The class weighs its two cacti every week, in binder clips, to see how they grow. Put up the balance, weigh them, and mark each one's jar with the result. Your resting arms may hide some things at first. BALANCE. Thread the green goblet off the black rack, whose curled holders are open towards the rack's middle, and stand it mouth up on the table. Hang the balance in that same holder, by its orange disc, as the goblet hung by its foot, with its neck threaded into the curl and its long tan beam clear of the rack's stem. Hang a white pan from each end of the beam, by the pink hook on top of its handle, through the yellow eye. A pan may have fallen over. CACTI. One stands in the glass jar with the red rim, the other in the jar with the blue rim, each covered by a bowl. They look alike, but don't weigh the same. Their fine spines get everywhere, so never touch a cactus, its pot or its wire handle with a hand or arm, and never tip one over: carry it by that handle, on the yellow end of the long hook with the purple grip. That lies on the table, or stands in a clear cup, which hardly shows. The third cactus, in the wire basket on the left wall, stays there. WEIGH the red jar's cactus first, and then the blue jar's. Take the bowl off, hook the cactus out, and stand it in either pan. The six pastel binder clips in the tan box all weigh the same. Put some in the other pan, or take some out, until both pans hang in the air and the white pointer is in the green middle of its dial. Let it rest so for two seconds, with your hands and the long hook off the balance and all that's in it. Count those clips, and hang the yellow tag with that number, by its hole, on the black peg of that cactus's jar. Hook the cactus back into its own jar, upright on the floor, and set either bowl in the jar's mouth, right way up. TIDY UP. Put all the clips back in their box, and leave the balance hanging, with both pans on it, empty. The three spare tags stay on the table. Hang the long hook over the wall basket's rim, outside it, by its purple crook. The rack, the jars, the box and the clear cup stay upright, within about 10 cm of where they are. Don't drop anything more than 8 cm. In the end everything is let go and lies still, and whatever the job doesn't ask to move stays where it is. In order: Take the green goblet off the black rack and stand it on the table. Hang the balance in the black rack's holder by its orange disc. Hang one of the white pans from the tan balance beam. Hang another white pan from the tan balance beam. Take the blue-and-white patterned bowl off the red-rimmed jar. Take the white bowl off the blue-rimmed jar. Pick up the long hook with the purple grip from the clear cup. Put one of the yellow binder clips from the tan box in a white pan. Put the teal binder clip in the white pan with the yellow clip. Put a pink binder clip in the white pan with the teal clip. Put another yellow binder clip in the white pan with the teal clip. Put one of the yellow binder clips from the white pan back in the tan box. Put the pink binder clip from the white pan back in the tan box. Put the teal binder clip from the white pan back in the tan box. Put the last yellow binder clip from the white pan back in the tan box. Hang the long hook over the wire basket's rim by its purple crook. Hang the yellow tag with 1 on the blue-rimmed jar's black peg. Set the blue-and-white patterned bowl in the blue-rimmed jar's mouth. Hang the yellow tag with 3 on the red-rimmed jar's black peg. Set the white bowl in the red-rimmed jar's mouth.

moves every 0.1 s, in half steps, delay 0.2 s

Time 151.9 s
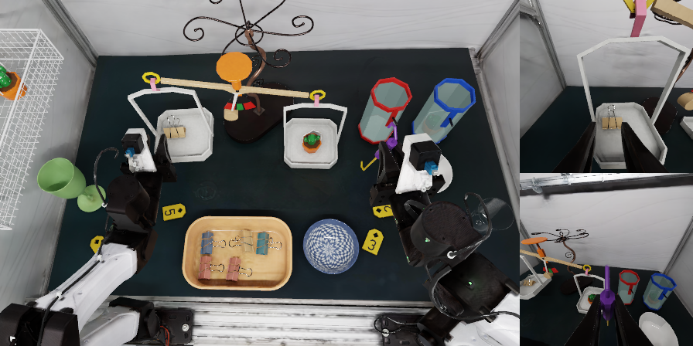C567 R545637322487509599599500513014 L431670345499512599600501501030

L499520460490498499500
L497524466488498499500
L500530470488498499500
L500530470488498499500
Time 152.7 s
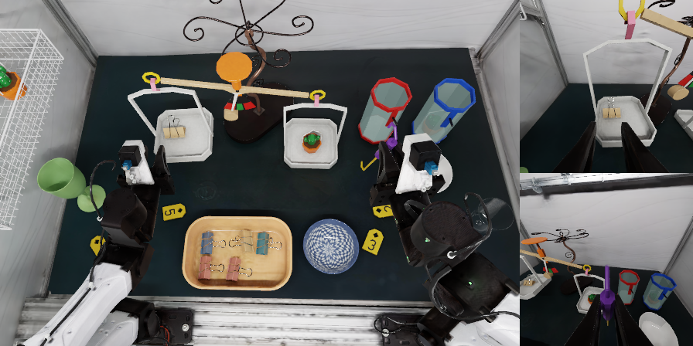C567 R545637322487509599599500513014 L431667338500513599600502500030

L499532486490496499500
L497528486490498499500
L497528488492498499500
L497522490492498499500
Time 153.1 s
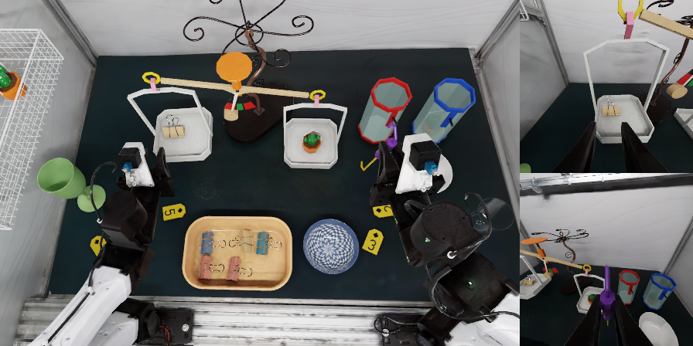C567 R545637322487509599599500513014 L432669337499514599600502501030

L500514494
L500504498
hold
hold
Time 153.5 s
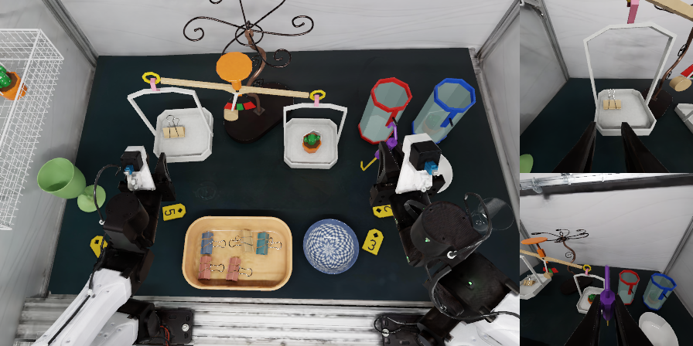C567 R545637322487509599599500513014 L431672336498518598600501502030

hold
L511502489498516504506
L521508480495532510506
L532512470493546515500
L540520465489554519500
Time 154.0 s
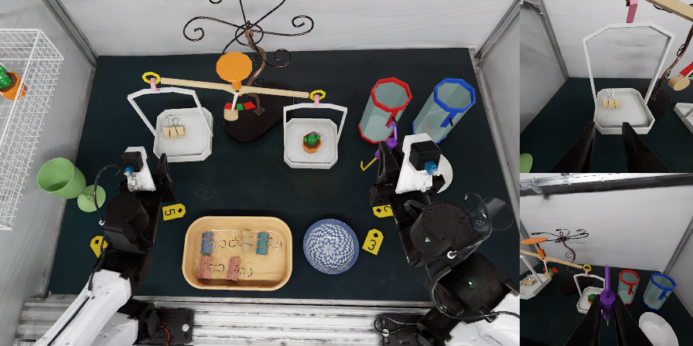C567 R545637322487509599599500513014 L432671335502518598600502498036

L553528458484560521500
L559532452482564521500
L562530445482564521500
L564524441484564521500
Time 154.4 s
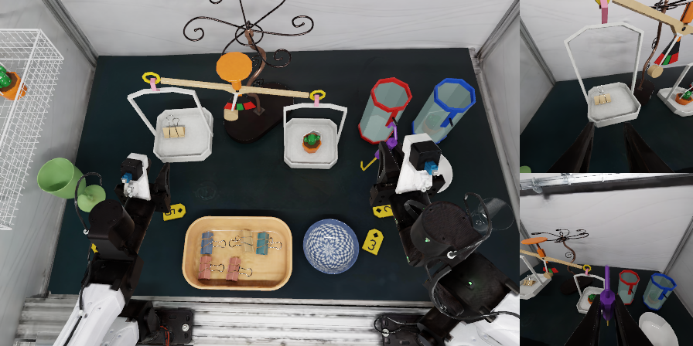C567 R545637322487509599599500513014 L435673329522523595597508475036

L568516439486564521500
L569510437487564519500
L571512437487564519500
L571518435487562517500
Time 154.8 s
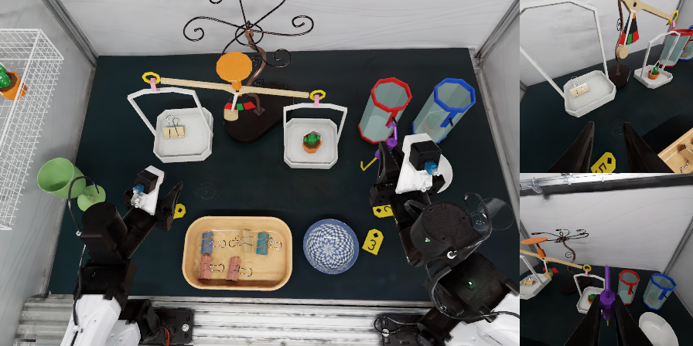C567 R545637322487509599599500513014 L443677321544534583585513449036

L573520436489562517500
L575522436489562515500
L578524440489562515500
L578524444489560513500
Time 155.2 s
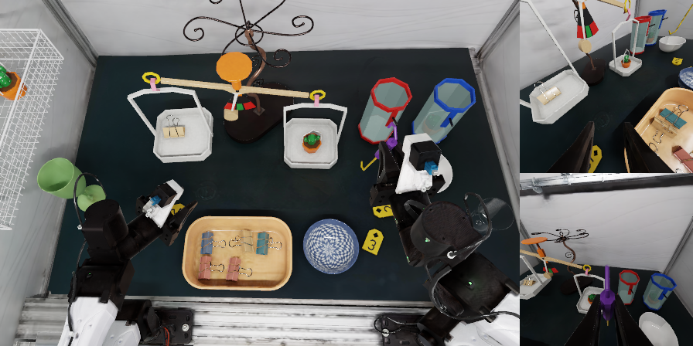C567 R545637322487509599599500513014 L453680312562543566567516427036

L579526450489560513500
L577524454491558513500
L575524460491558511500
L574522464493556509500
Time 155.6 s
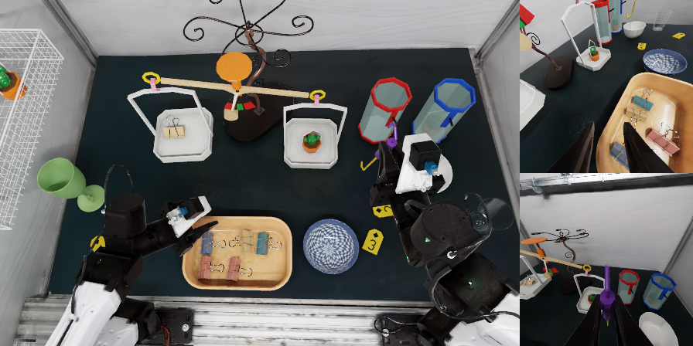C567 R545637322487509599599500513014 L465687304573555541542512410036

L551508478498540504500
L547504480500538502500
L547502484500536500500
L551508482496538500500
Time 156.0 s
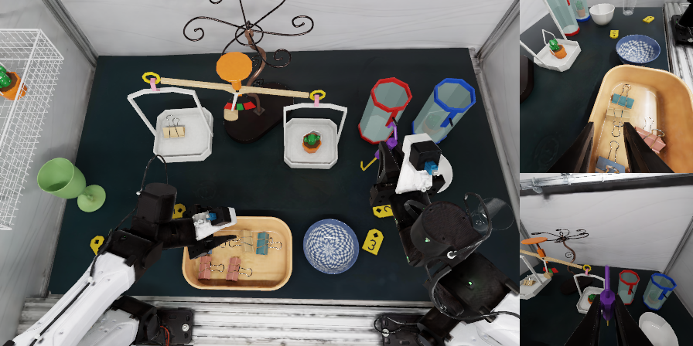C567 R545637322487509599599500513014 L473694300576562521521507403036

L537502485498528498500
L531496490498524496500
L531494490498524496500
L533496489496524496500
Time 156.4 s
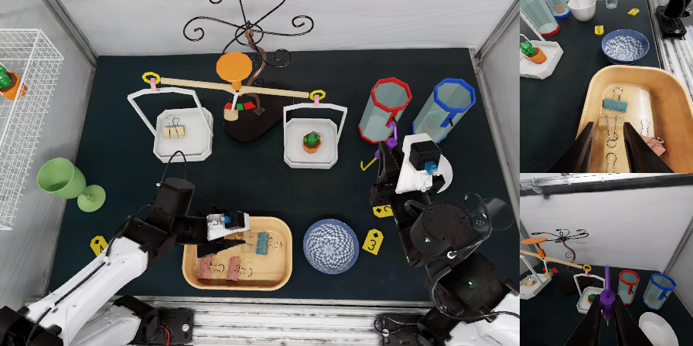C567 R545637322487509599599500513014 L478697298576565509508505400036

L529498488496522496500
L525496486496520496500
L523496488496518496500
L525496488496518496500
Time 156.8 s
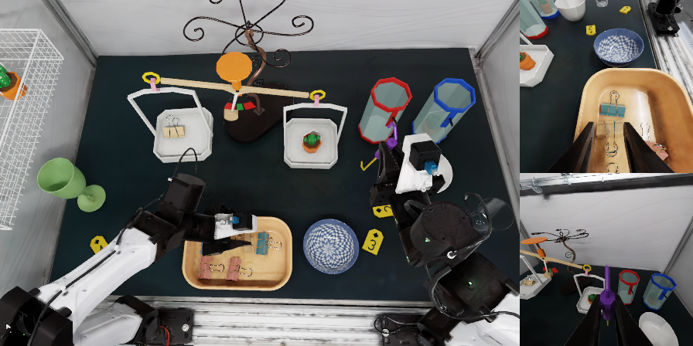C567 R545637322487509599599500513014 L482699297575566502499504400036

L523496488496518496500
L517494489496514494500
L513490491496512494500
L509488491496510494500
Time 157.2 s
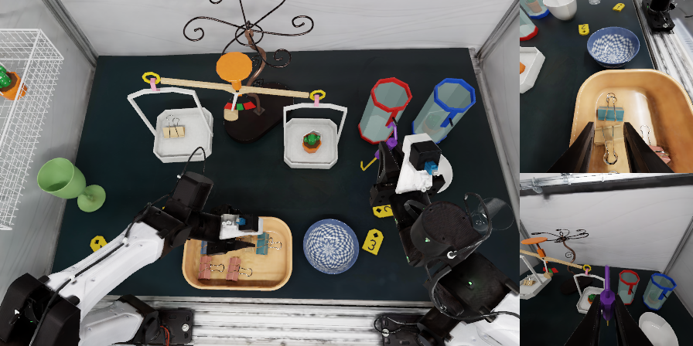C567 R545637322487509599599500513014 L484700296574567498494503400036

L510490493496508494500
L510490493496508494500
L509490491496508494500
L508490493496506494500
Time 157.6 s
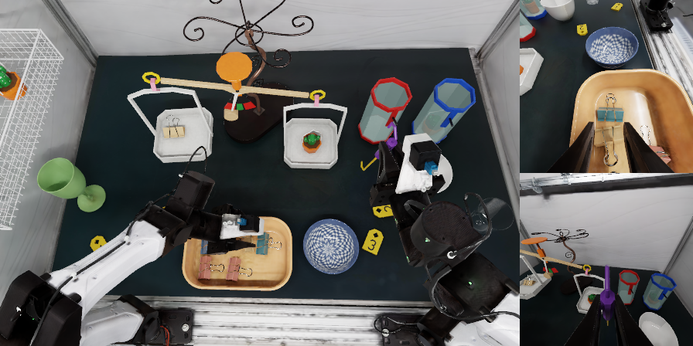C567 R545637322487509599599500513014 L484699296574567497493503400036

L506494494498504496500
L504498496
hold
hold
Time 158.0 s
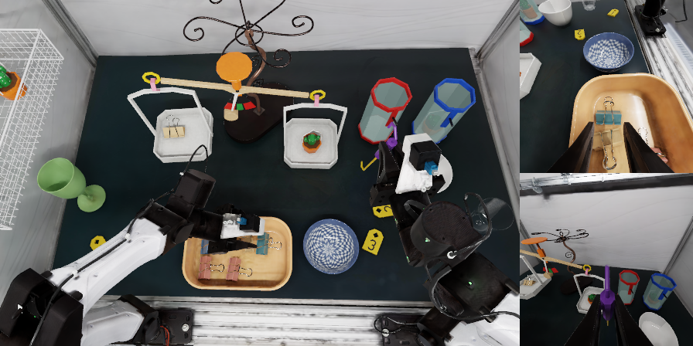C567 R545637322487509599599500513014 L485698295576565494491501400036

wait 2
L514512501
L526524500500500502500
L528526502
L525526508
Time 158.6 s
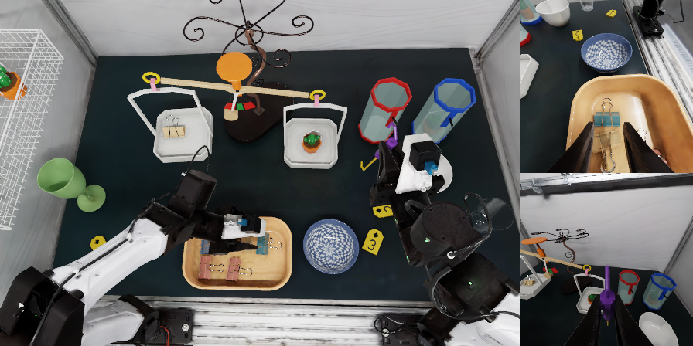C567 R545637322487509599599500513014 L487699294576565491488501401036

L519524513504494502500
L517524511504494504500
L511524509502494504500
L507522508502492504500
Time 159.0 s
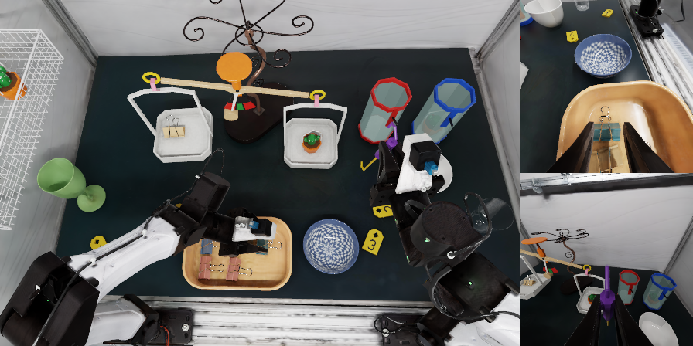C567 R545637322487509599599500513014 L492702294576565490486500401036

L507522508502492504500
L506522506502492504500
L506526504500494504500
L502524504500492504500
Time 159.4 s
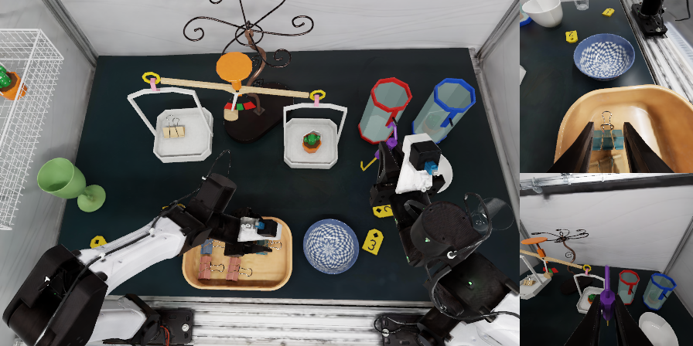C567 R545637322487509599599500513014 L494703294576564490486501401036

L498520504500492504500
L496516504502492504500
L494514504502494504500
L492516505500494504500
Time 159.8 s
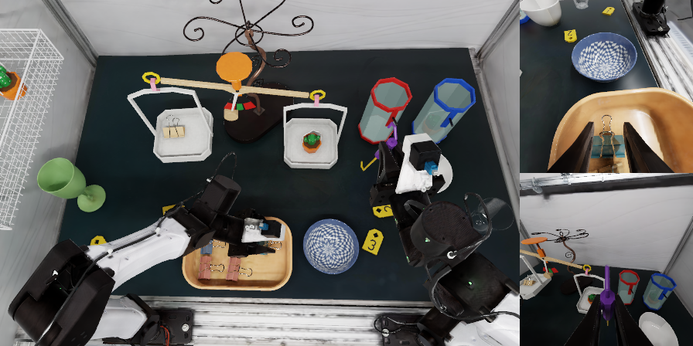C567 R545637322487509599599500513014 L495705294576564491487501401036

L492516503500494504494
L492516503500494504494
L492512503500494504488
L494506504500496502488
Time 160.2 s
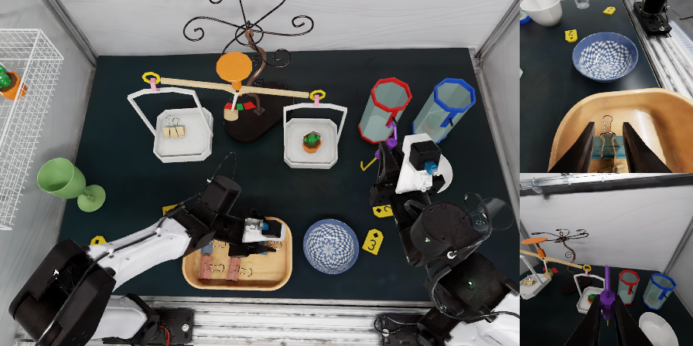C567 R545637322487509599599500513014 L495706294576565491488501401031

L498502504500498502488
L498502502500500500489
L498502500500500500490
L498502500500500500494
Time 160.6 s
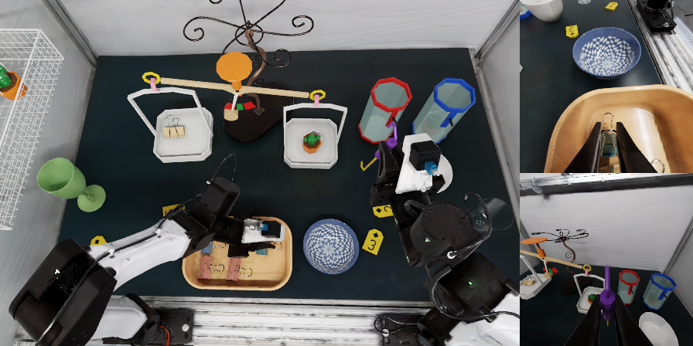C567 R545637322487509599599500513014 L495706295575566493489501401017

L500502500500500500494
L500502500500500500494
L500502500500500500504
hold
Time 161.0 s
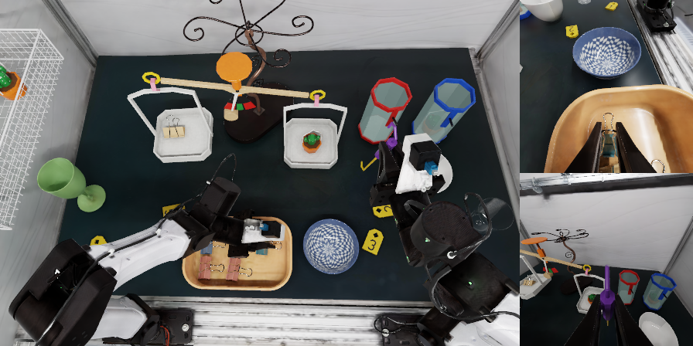C567 R545637322487509599599500513014 L494706294575566492489501401017

hold
L500472500
L500444498
L496422498502492500500
L496404502504486496500
L492406505505472492500
L488418501505460490500
L484428501505452488500
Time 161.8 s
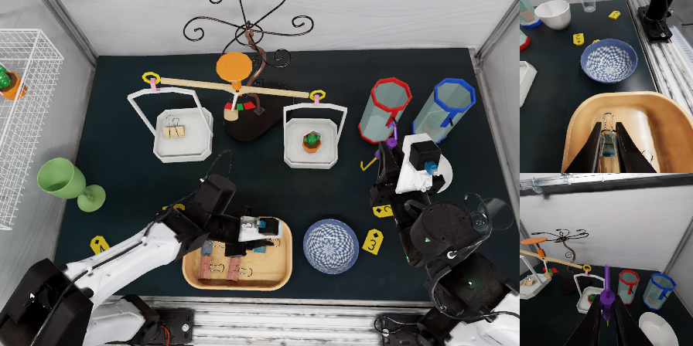C567 R545637322487509599599500513014 L493696295576565499495504400017

L478438504505448486500
L479440516505444484500
L478440524507444483500
L474440530509442481500
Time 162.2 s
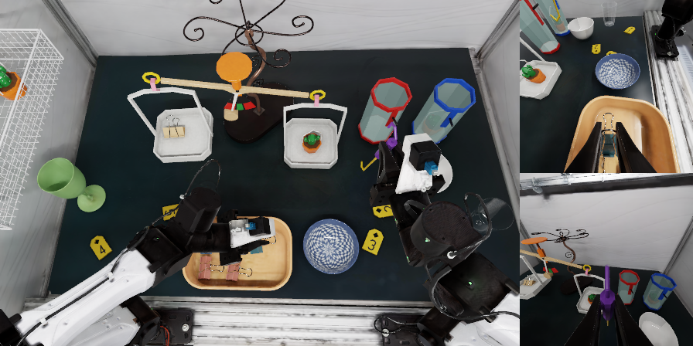C567 R545637322487509599599500513014 L490687294577560521521507402017

L470442534513442481500
L465446541513440481500
L461446545515440481500
L454448554516440479500
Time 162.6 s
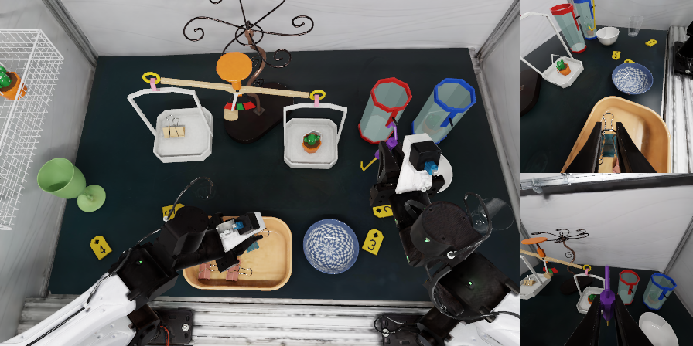C567 R545637322487509599599500513014 L486682296574555540542509410017

L450450556518442479500
L442454562518442479500
L441454567520442478500
L435456573522442476500
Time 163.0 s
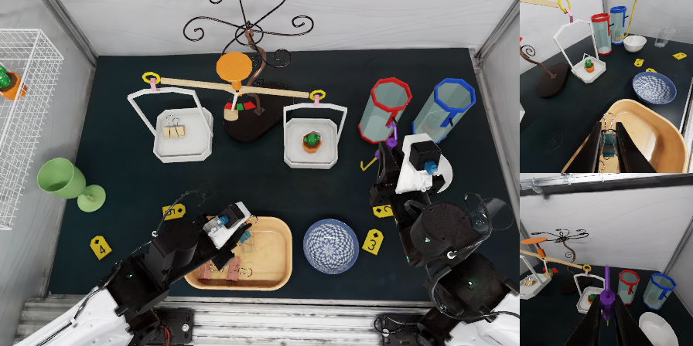C567 R545637322487509599599500513014 L480679302563548561565510424017

L430458579524442476500
L426456582524444476500
L428454582526446476500
L450452562522460478500
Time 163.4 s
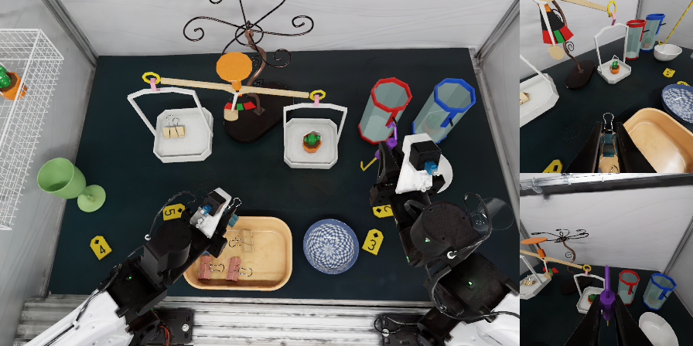C567 R545637322487509599599500513014 L470679312547540579583510445017

L450452560522460478500
L446452560522460478500
L452454552523464482500
L453452548523464482500
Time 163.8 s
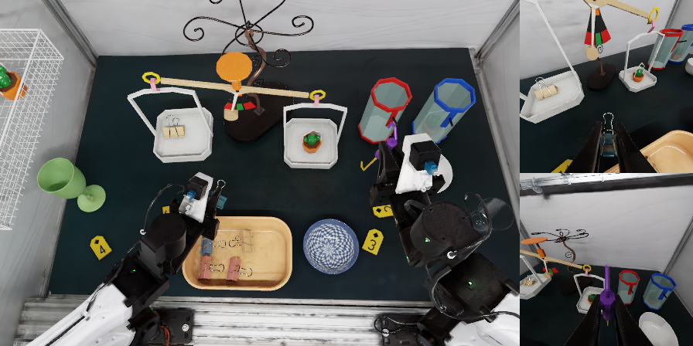C567 R545637322487509599599500513014 L461678322529534589594508466017

L459450543523466482500
L457452543521466482500
L462454533519472485500
L468450528519476487500
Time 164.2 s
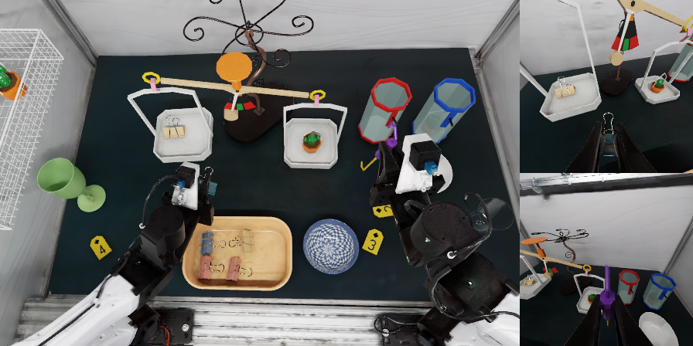C567 R545637322487509599599500513014 L456678327519530594598506479017

L472450526519478487500
L474452526517478487500
L476452524515480487500
L478448524517482489500
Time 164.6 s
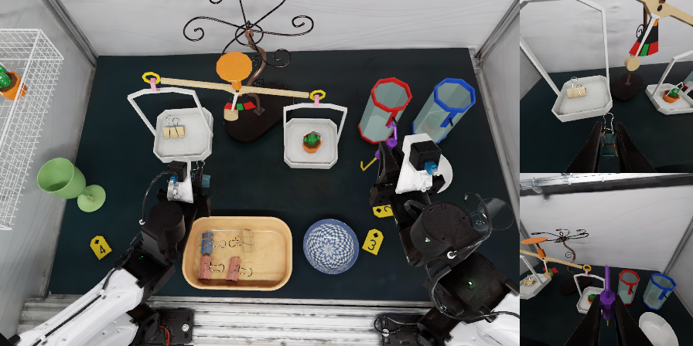C567 R545637322487509599599500513014 L452678330509527596599504489017

L478444526517482489500
L480444526517482489500
L484444523517484489500
L487446519517488489500
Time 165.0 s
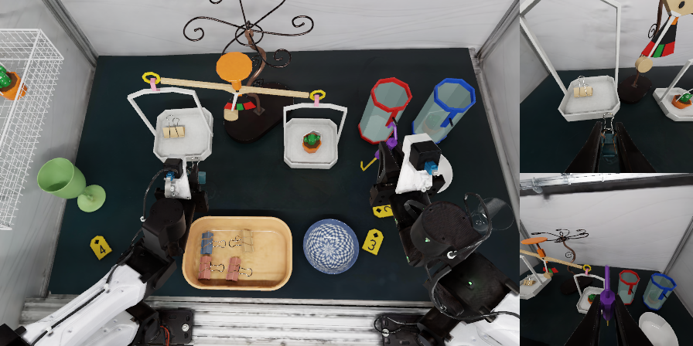C567 R545637322487509599599500513014 L449678332504526596600503495017

L491448515515490491500
L493450513515492491500
L495450510515494491500
L497452510513494491500
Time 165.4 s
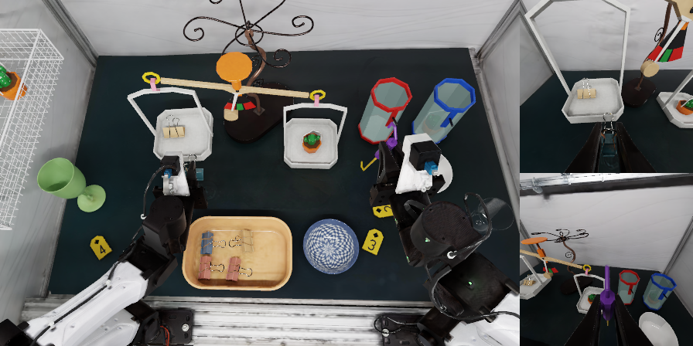C567 R545637322487509599599500513014 L448677333502525597600502498017

L497458508512496493500
L496468506510496495500
L496484502506498498500
L498496500
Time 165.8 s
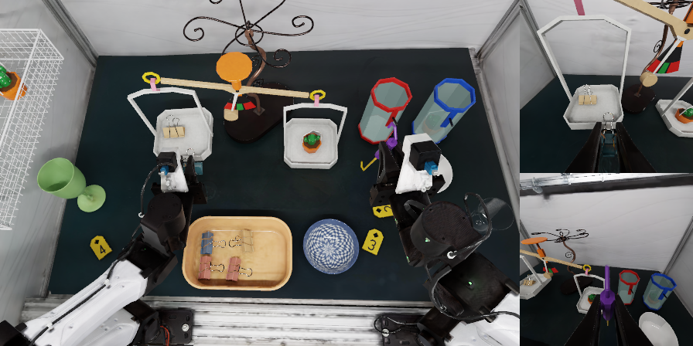C567 R545637322487509599599500513014 L448671335500520598600498500017

hold
hold
hold
L500502522
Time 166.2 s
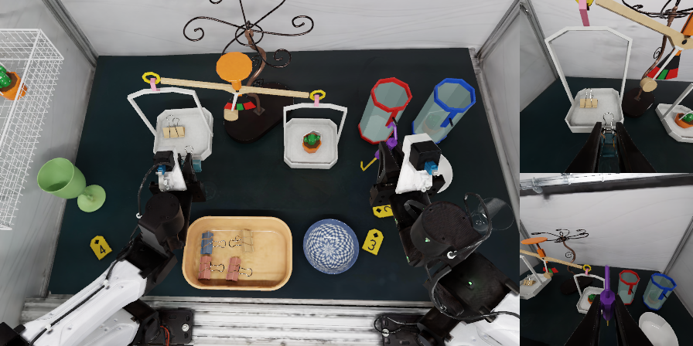C567 R545637322487509599599500513014 L448670335499518598600498501017

L499504546
L501504568
L507502574
L511496573502506500500
L513494573504508500500
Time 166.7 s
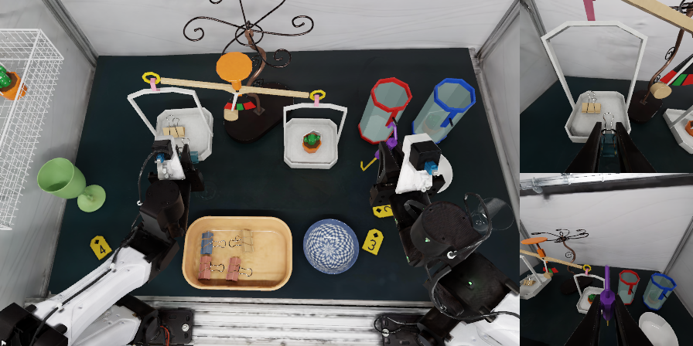C567 R545637322487509599599500513014 L445672344496520598600498505017

L513498569502508502500
L511504563502508502500
L512516547500508502500
L513528537500508502500
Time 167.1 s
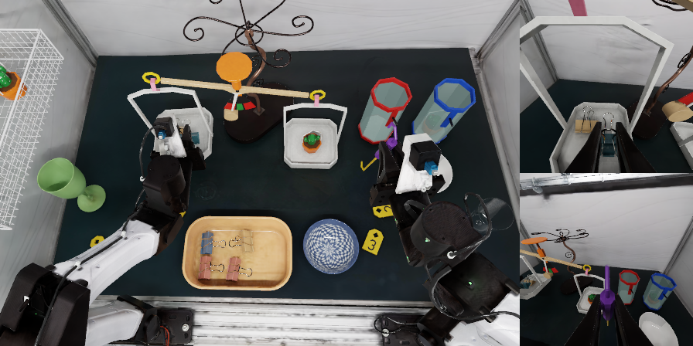C567 R545637322487509599599500513014 L445671355495519598600497505017

L512534527500508502500
L512536525500506502500
L510530525502506502500
L510528525502506502500
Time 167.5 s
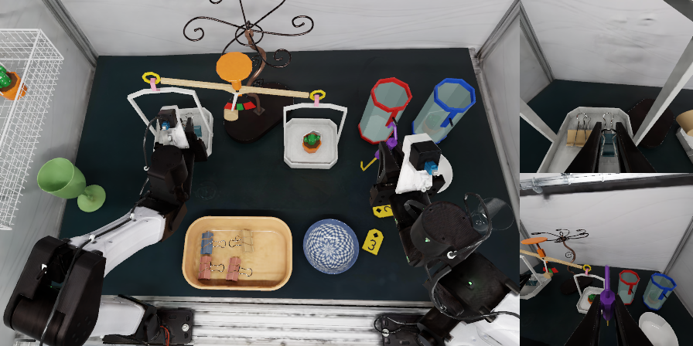C567 R545637322487509599599500513014 L445676360496520598600497504017

L507518518
L509512509
L508510503498504502515
L508512503498504504515
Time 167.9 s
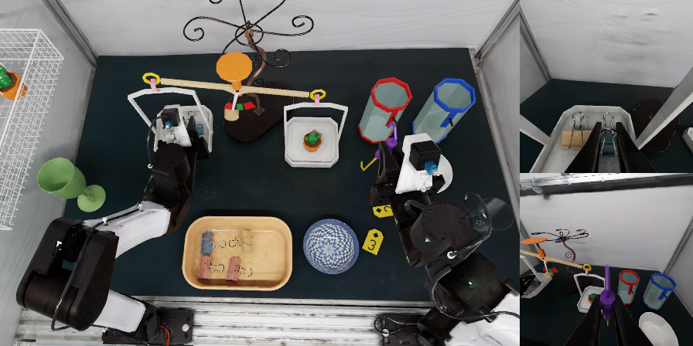C567 R545637322487509599599500513014 L445678363497518598600496504017

L508512503498504504510
L510516501496506504500
L508516501496504504500
L506512500
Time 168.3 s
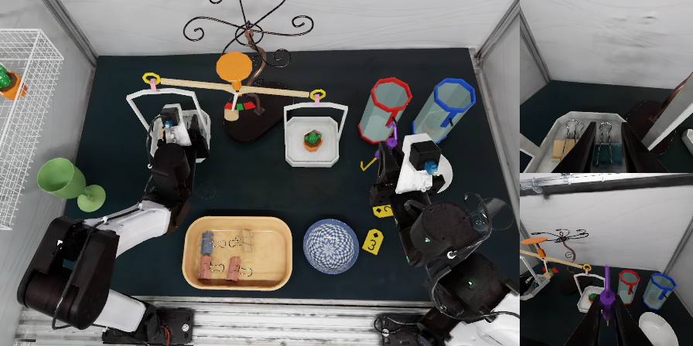C567 R545637322487509599599500513014 L446678363497517598600497504030

L504508500
hold
L502494478
L501488458
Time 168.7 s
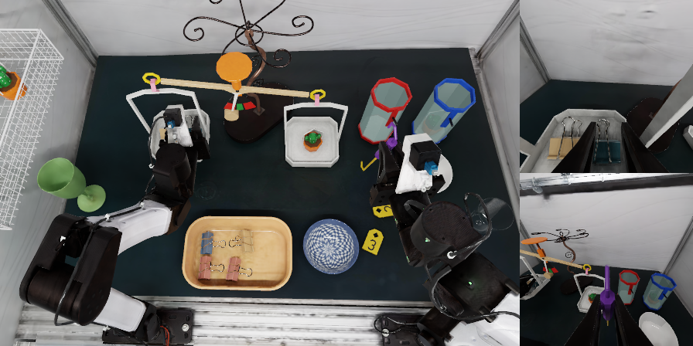C567 R545637322487509599599500513014 L446679363498519598600498502030

L499480432
L500474414
L495478410
L492490416494496500500
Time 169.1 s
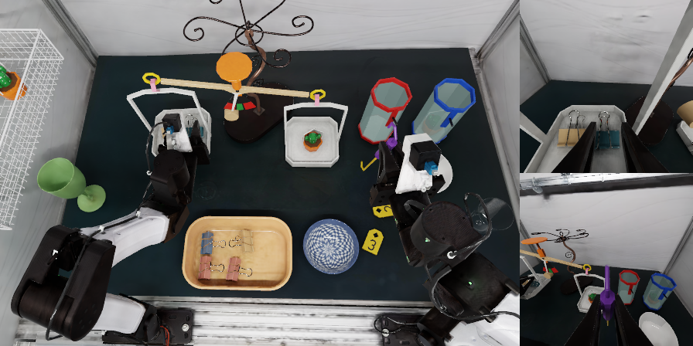C567 R545637322487509599599500513014 L447675356500516599600497500030

L489504427490494501500
L488518449488494501500
L489522457488494501500
L489526461488494503500
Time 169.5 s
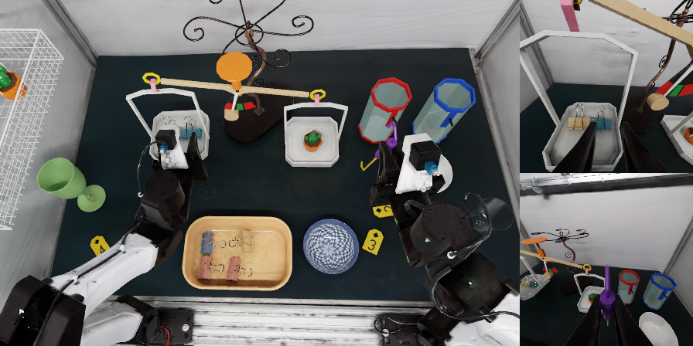C567 R545637322487509599599500513014 L448669345501514599600497499030

L491522457490494501500
L489516461492494501500
L487516467492494501500
L488518469492494501500
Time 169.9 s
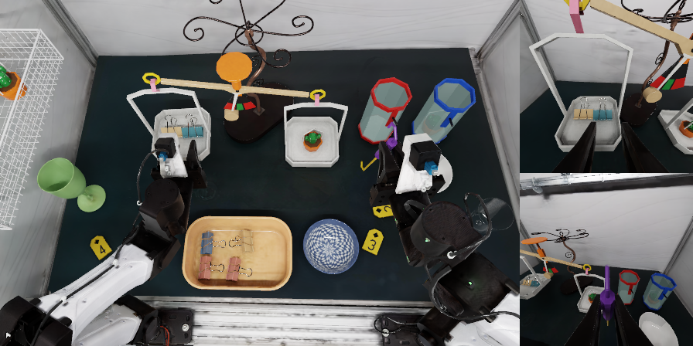C567 R545637322487509599599500513014 L448669341501515599600497500030

L490520469490496501500
L490520469490496501500
L490520473492496501500
L490524479492496501500
